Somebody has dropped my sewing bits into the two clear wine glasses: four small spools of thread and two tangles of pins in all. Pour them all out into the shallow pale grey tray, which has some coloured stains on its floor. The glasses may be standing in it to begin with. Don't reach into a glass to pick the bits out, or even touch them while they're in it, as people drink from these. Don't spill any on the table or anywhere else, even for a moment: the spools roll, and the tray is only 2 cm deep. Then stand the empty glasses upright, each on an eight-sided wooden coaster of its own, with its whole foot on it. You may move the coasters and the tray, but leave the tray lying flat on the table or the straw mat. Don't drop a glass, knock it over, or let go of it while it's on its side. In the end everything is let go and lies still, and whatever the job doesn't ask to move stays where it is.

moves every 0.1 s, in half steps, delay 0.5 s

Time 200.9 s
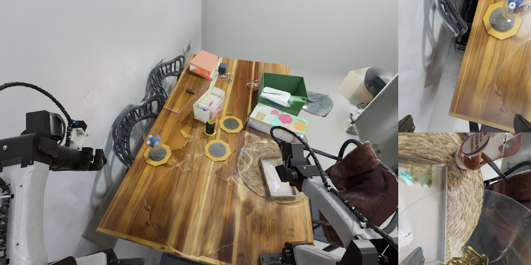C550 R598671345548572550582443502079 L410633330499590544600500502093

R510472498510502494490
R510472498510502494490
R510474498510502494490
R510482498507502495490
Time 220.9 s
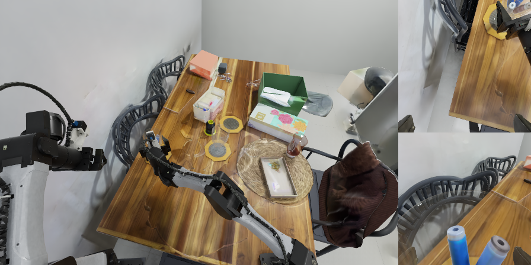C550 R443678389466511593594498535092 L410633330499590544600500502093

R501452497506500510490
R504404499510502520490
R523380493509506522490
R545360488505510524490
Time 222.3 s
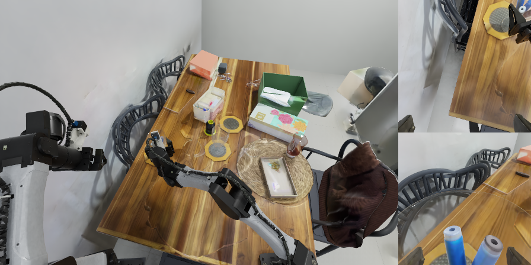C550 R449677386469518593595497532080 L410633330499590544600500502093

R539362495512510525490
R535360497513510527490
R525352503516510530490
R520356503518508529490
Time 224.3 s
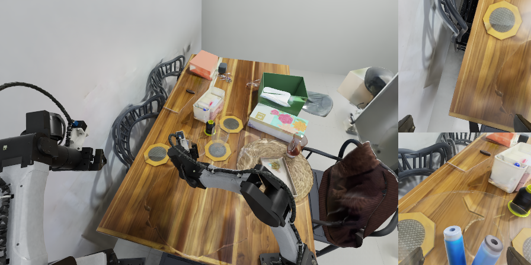C550 R481671376485536592598493519080 L410633330499590544600500502093

R583450475497518499490
R585450476499518496490
R590456472498518494490
R601462468494518491490
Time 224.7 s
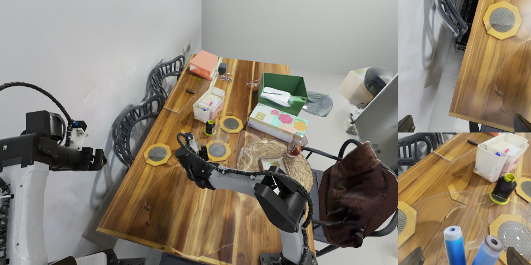C550 R492671372491543590598490514080 L410633330499590544600500502093

R585460474498516494490
R585460474499516492490
R588464471496516491490
R601468466495518487490
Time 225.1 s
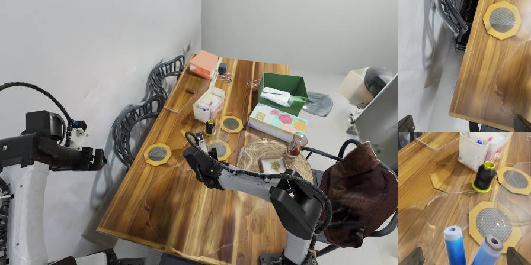C550 R503671368498549587598486510080 L410633330499590544600500502093

R588466471498516490490
R588468471497516488490
R591470468497514486490
R604472464493516483490
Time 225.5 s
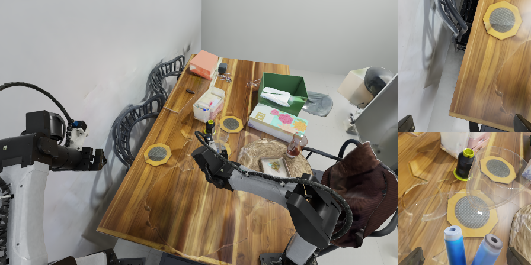C550 R514670364505554584598481506080 L410633330499590544600500502093

R588472471497514486490
R587474469496512484490
R588478467495510483490
R603482461491510478490
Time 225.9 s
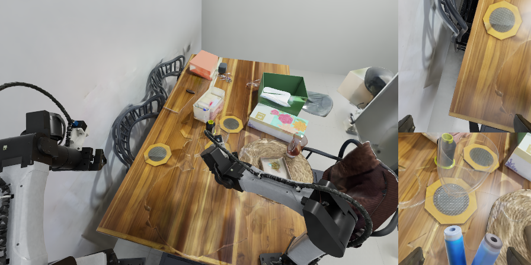C550 R526670360513558580597475503080 L410633330499590544600500502093

R584478468493508481490
R582480467493506481490
R583482464492506480490
R598486458488506477490
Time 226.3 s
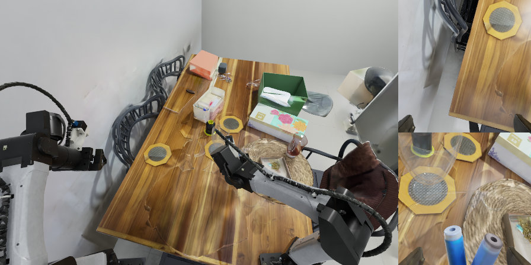C550 R537669356520562576596470499080 L410633330499590544600500502093

R579484466492504480490
R579486466492502480490
R581488465489502478490
R594490460488504477490
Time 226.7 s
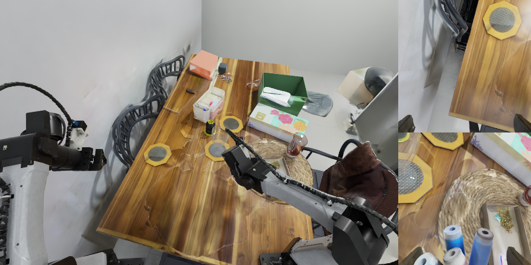C550 R549669353528564572593464496080 L410633330499590544600500502093

R575486467490502480490
R573490466490500480490
R575494466487498479490
R589498460485500478490
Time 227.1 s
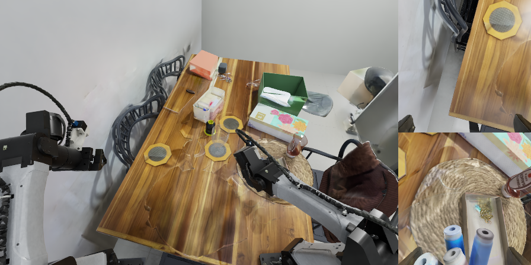C550 R561668349534565568590457495080 L410633330499590544600500502093

R568494466488500481490
R564494466489498483490
R564496466490498485490
R571500463490500485490
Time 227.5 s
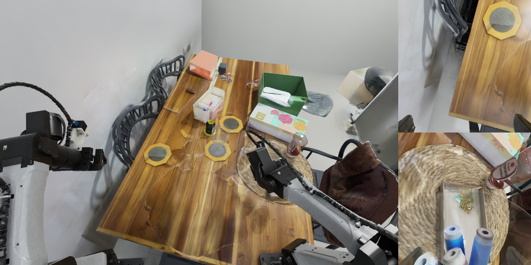C550 R573668345541566563587451495080 L410633330499590544600500502093

R563494470492502486490
R547494477496500489490
R535494479497502493490
R531494481500502494490
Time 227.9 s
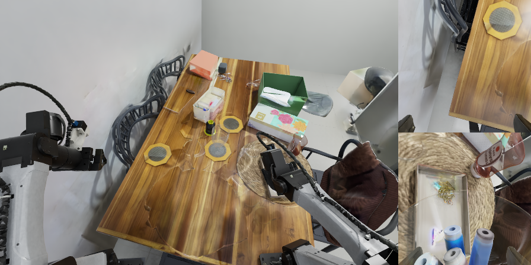C550 R584669341546567558584445497080 L410633330499590544600500502093

R527492482500504494490
R524492484500502496490
R522492485500502496490
R521494483500504496490
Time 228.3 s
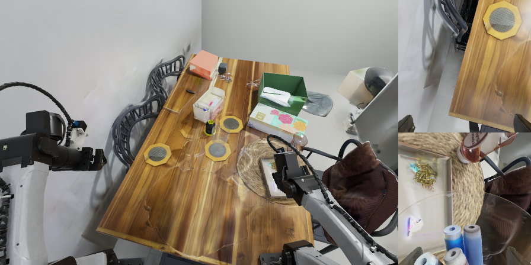C550 R593670337550568553581442497080 L410633330499590544600500502093

R522492485502504495490
R520492485502502495490
R514490488502502495490
R510488492502500495490
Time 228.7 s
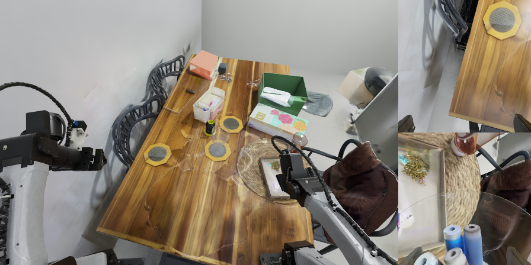C550 R597671335552569551581442496080 L410633330499590544600500502093

R505488496502500495490
R505488496502500495490
R505488496502500495490
R505488496504500494490
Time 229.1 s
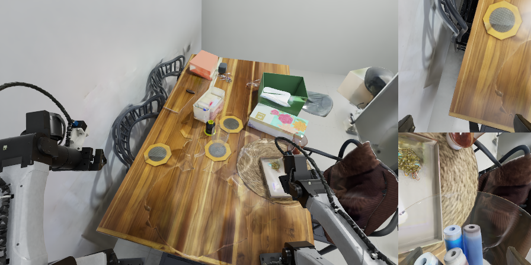C550 R600672333553570549581442495080 L410633330499590544600500502093

R505488496
R507490495
R507494497
R506498498
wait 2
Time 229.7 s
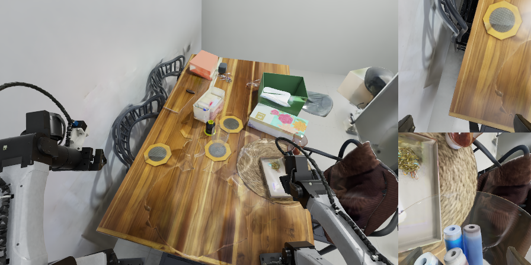C550 R600671333553569549581441495080 L410633330499590544600500502093

hold
hold
hold
R503522497484502493490
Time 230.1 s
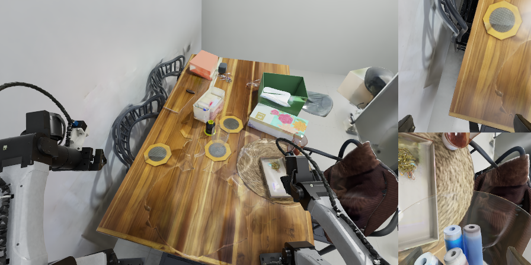C550 R600670332554568550580440494080 L410633330499590544600500502093

R508546493471504486490
R507570491456504481490
R503580490449502482490
R501574487448502482490
R502566484449502482490
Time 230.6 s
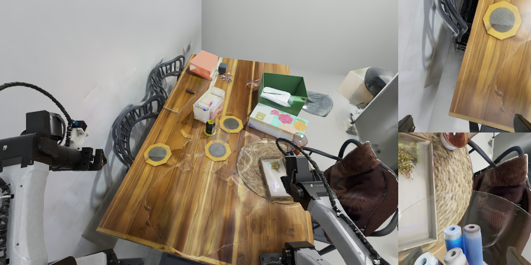C550 R601670332555567549579439494080 L410633330499590544600500502093

R504546483451502481490
R504530483454502482490
R505514485458502482490
R504506483458502482490
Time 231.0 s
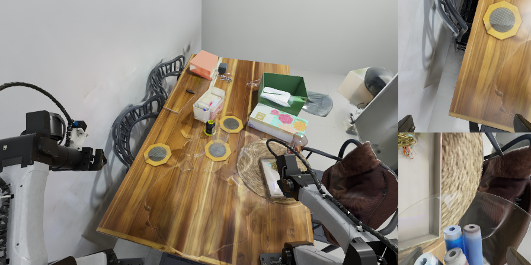C550 R601681332561571534574433507080 L410633330499590544600500502093

R504500479458502482490
R505496476456502483490
R506492472458502482490
R507486469459502484490
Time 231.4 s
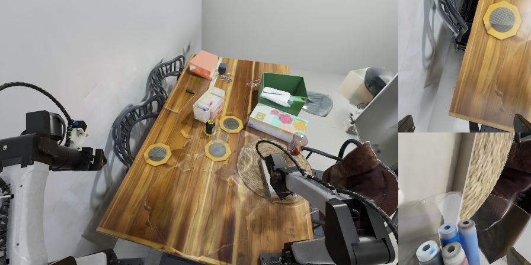C550 R601691332566573519569432523080 L410633330499590544600500502093

R506484467459500484490
R506480467459500484490
R507480469456500483490
R507480469456500483490
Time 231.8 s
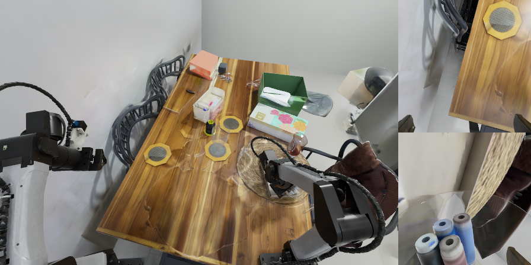C550 R600692334569572510566432532080 L410633330499590544600500502093

R508480467456500483490
R507478465456500483490
R507478465456500483490
R507476465456500483490
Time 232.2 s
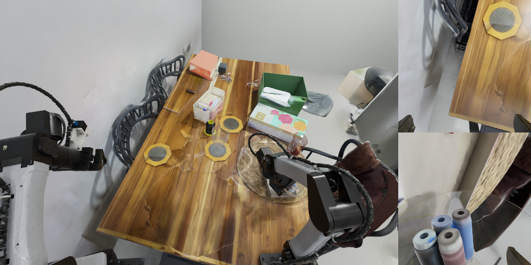C550 R600691335572570503564433538080 L410633330499590544600500502093

R507474463456500483490
R508472460454500482490
R509468458456500483490
R511464457460500486490
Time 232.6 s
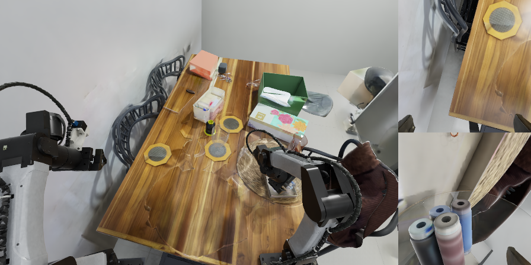C550 R600690337574567497561435544080 L410633330499590544600500502093

R511458457465500488490
R510454459468500489490
R509452464475500491490
R510450466482500492490
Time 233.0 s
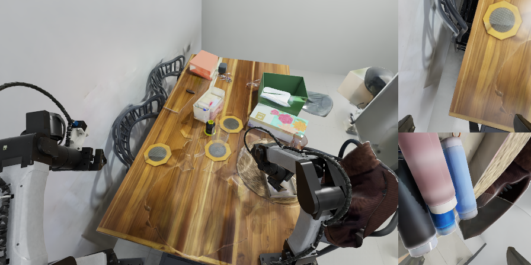C550 R599689338576565492559436549080 L410633330499590544600500502093

R509456464482500492490
R509460464482500492490
R511464463479500491490
R511468463477500492490
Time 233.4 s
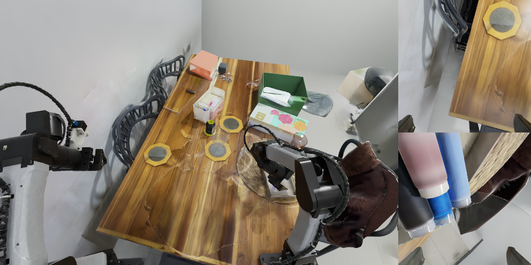C550 R599686337577563489559438552080 L410633330499590544600500502093

R511468463477500492490
R509468464477500492490
R509470464479500491490
R508474467480502493490
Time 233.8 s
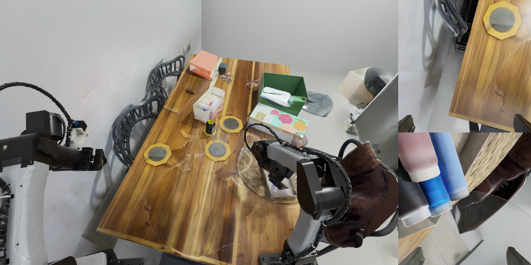C550 R599685338577564491559437551080 L410633330499590544600500502093

R507480469483502494490
R505486474484500498490
R502492478487500499490
R502496484489500500490
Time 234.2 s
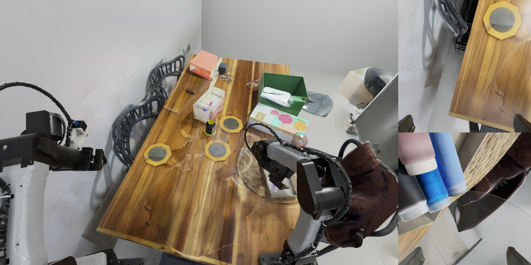C550 R600683337577563490558437552080 L410633330499590544600500502093

R502500488491500499490
R500502494
R499504496
R499504498
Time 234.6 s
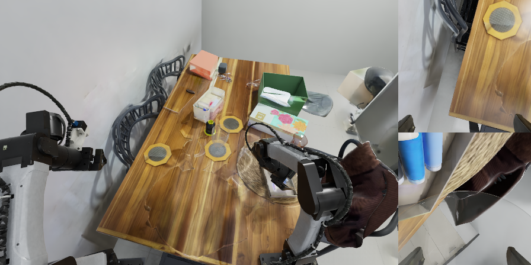C550 R600681335579560487557438554080 L410633330499590544600500502093

R498504501
R498506501
R498506501
R498504501
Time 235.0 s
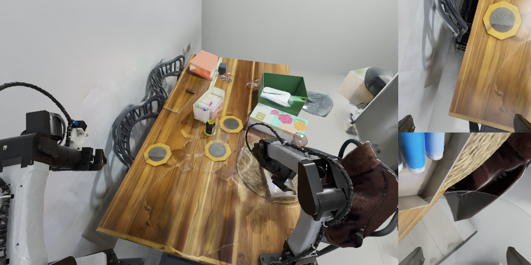C550 R601680333579559485556439556080 L410633330499590544600500502093

R500504500
R500504500
R498504501
R498504501
R500504500
R494490500506502509490
R487474501511504517490
R476466527522506523490
R468458554535506527490
R470464553531504524490
R468474558532504526490
R462482565535502527490
R465486564534502525490
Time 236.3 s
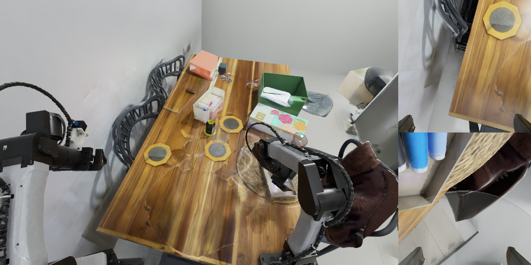C550 R600679334577562485559440555080 L410633330499590544600500502093

R460488577537502528490
R456492584540500529490
R460494577535500527490
R457498586537498528490
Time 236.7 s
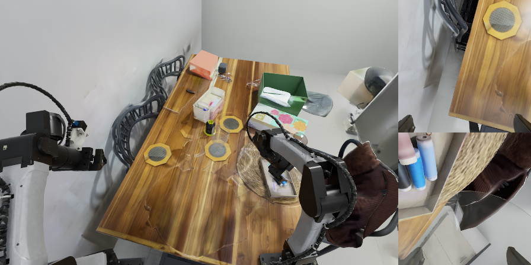C550 R596675342570571492566439545080 L410633330499590544600500502093

R454498594540498529490
R459498586536498526490
R454492594542496528490
R451488602548496533490
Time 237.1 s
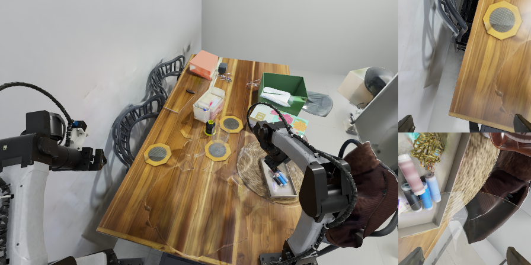C550 R592672351562578503573441534080 L410633330499590544600500502093

R457488591542496528490
R453480603547494531490
R450474611550494534490
R455476598546494529490
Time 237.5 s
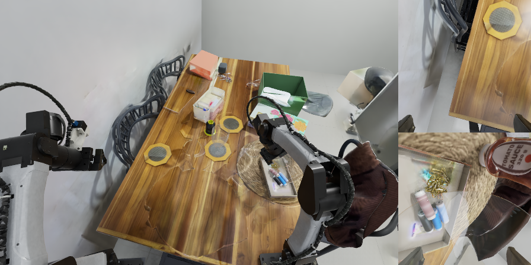C550 R587672359555583512578444527080 L410633330499590544600500502093

R454468609551494531490
R450462617555492534490
R444454628563490537490
R440446639568490541490
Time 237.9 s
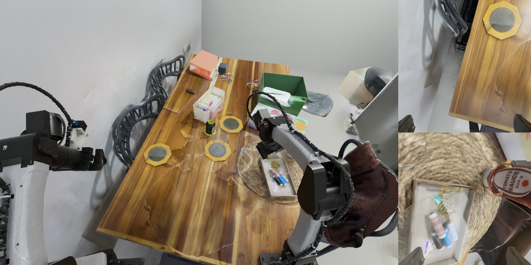C550 R583672367546586523584449521080 L410633330499590544600500502093

R438438641571488542490
R438434639573486542490
R437432638573486542490
R440428634576486543490
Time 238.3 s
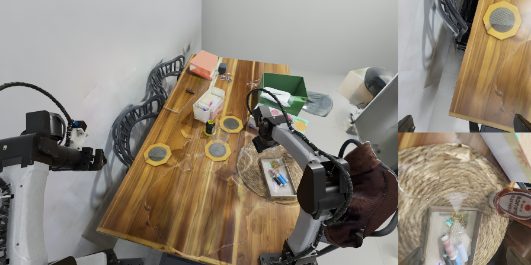C550 R578671375536586535588456517080 L410633330499590544600500502093

R442424634576484543490
R441416632577482542490
R443406631580482543490
R454406605570484534490
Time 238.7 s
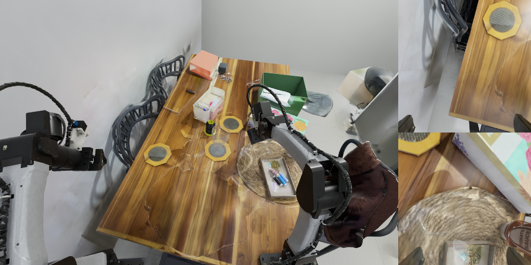C550 R571668388523581554593466513080 L410633330499590544600500502093

R453398603573484535490
R451390604577482536490
R446384612582480538490
R457390591571482532490
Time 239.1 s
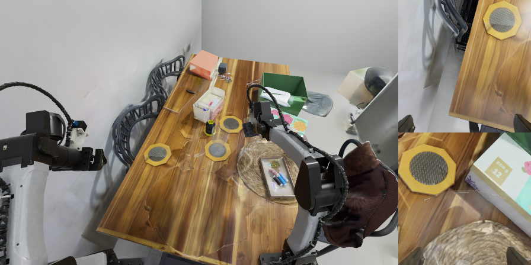C550 R565668400509571569596476512080 L410633330499590544600500502093

R455382587574480533490
R454370588581478534490
R460368577575480530490
R454366579579478531490
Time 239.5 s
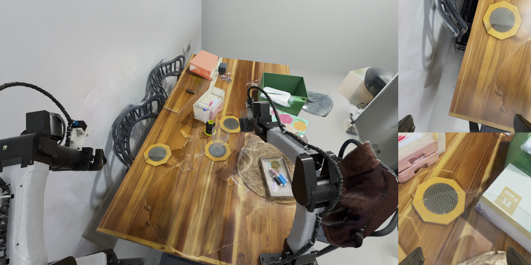C550 R560666410499559581598484513080 L410633330499590544600500502093

R465360562571482525490
R472352552567484522490
R478348537561488518490
R483344533559488517490
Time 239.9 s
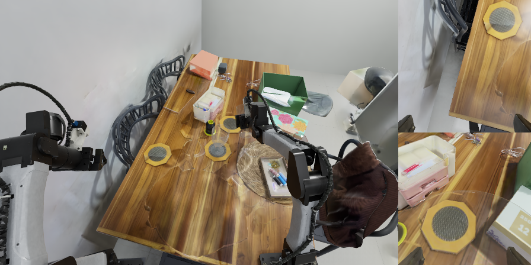C550 R555667419490547588598491516080 L410633330499590544600500502093

R484350530556490516490
R483354528554490515490
R474356547564486519490
R463376564572482523490
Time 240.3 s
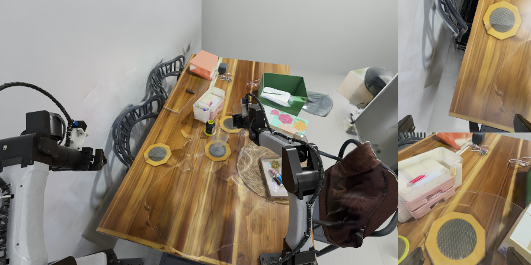C550 R552669424485540591598494518080 L410633330499590544600500502093

R457404580576482523490
R459458575563484518490
R463492564553488513490
R472486544543490511490
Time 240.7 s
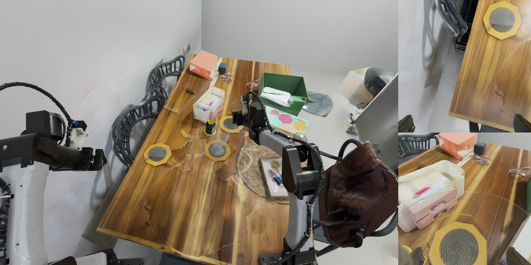C550 R551663426482533593598496520080 L410633330499590544600500502093

R477474524538494508490
R485466510535496507490
R489446504537496507490
R493444503537498507490
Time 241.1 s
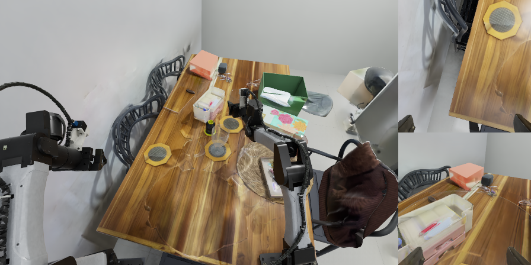C550 R546660439474511596597500526080 L410633330499590544600500502093

R491472499526498505490
R493500499516498502490
R493502499514498503490
R495518498507498501490
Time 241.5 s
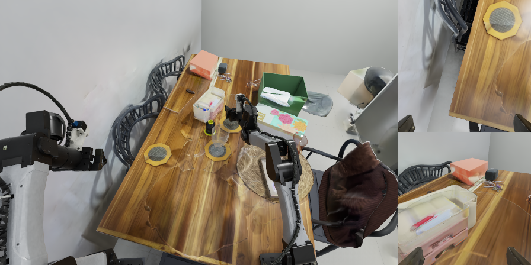C550 R544671443472509596596501528080 L410633330499590544600500502093

R494530496503498501490
R494516496505498502514
R492504497510498503514
R494504496510498503512
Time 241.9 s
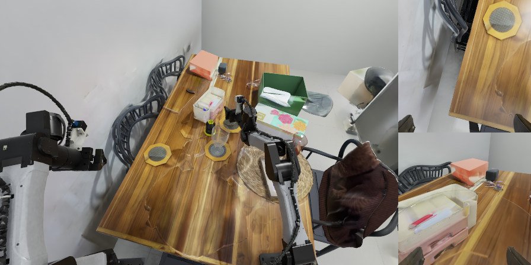C550 R544673444472509596596501528080 L410633330499590544600500502093

R494506496509498501500
R494510496507498501500
R494512496506498500500
R500498474512498502500
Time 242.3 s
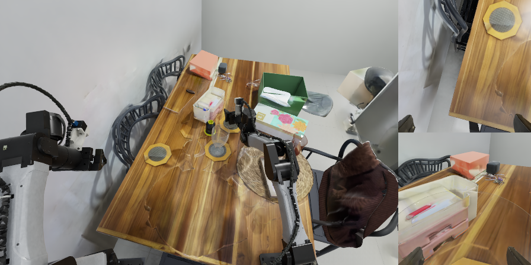C550 R544677444472512595596502528086 L410633330499590544600500502093

R507486452516498502500
R516494427506500500500
R519464425506502500500
R521426433511502500500
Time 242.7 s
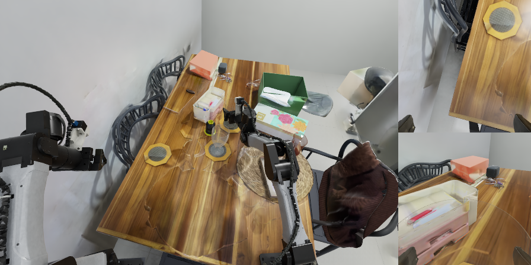C550 R544675444472509596596501528092 L410633330499590544600500502093

R514412455515502500500
R515426462513504499500
R516450465506504500500
R519468467501506497500
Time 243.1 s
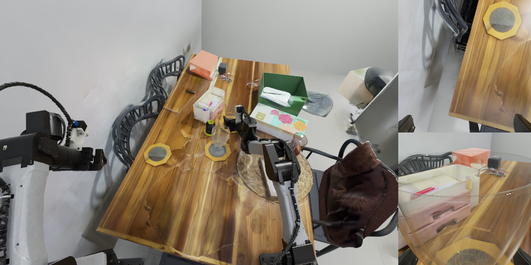C550 R545685436471513595596502529092 L410633330499590544600500502093

R521468472501506497500
R521462477503506497500
R521460478503506497500
R521462478503508497500
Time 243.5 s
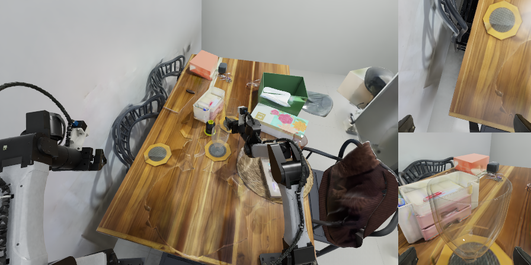C550 R546678428471509595596501529092 L410633330499590544600500502093

R523466478501508497500
R522472480501508497500
R518474486501506497500
R517476489501506497500
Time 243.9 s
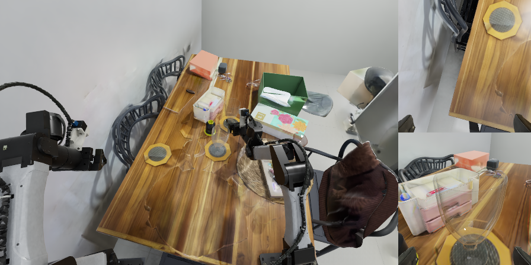C550 R547677424471511595596502529092 L410633330499590544600500502093

R516478491
R514478492
R514478492
R514478492
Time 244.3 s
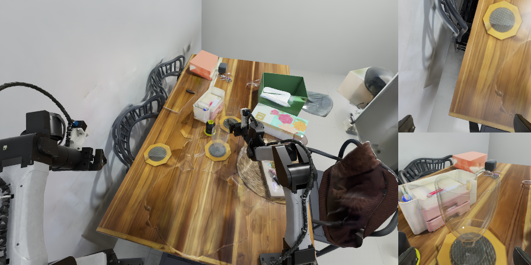C550 R548675422473512595596502527092 L410633330499590544600500502093

R513480495
R507488497
R504502499
R501512497
R499512498
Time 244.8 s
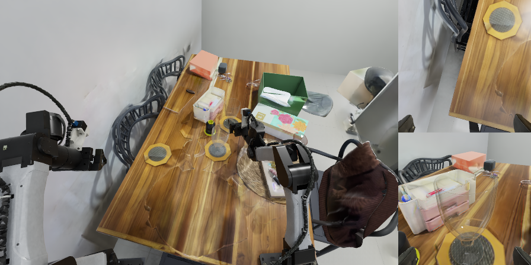C550 R549674421474512596596502526092 L410633330499590544600500502093

R498506501
hold
hold
hold
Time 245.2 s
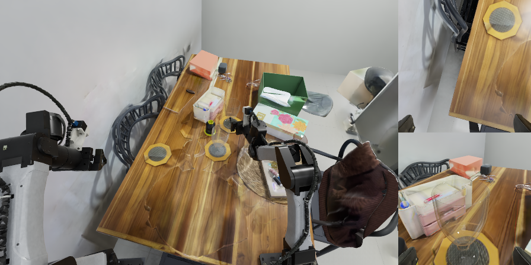C550 R550671421475510596597501525092 L410633330499590544600500502093

hold
hold
hold
hold
